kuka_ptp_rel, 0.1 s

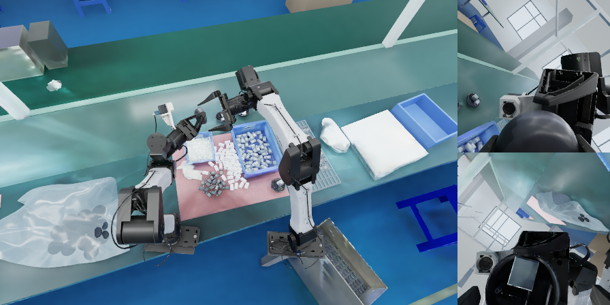R joints 27 122 121 -60 -65 79, 356 125 263, -23 90 -36, -65 -42 -63, 91. L joints 6 74 25 63 44 -65, 355 149 265, 77 -62 16, -46 -36 81, 59. Camera -151 32 940, 48 1 -88, 7 -100 2

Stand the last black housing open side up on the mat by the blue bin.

R: PTP_REL {A1 0.38, A2 0.00, A3 -0.27, A4 0.93, A5 0.38, A6 0.69}
L: GRIP(48.2)
